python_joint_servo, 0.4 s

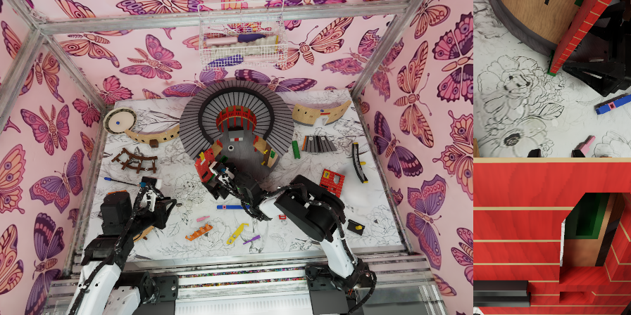R joints 46 127 52 59 -5 -3, 360 86 55, 60 74 -28, 78 -63 0, 88. L joints -2 48 27 -24 28 4, 244 211 140, 60 -51 -62, -41 -86 30, 19. Camera 25 7 869, 44 -2 -90, -6 -100 -1
right.servo_j([0.802, 2.213, 0.910, 1.028, -0.093, -0.055])
right.gripper.move(0.088)
left.servo_j([-0.040, 0.837, 0.464, -0.414, 0.485, 0.067])
left.gripper.move(0.019)

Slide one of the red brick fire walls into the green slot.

right.servo_j([0.797, 2.190, 0.866, 1.077, -0.103, -0.059])
right.gripper.move(0.092)
left.servo_j([-0.359, 0.774, 0.457, -0.357, -0.038, -0.053])
left.gripper.move(0.000)
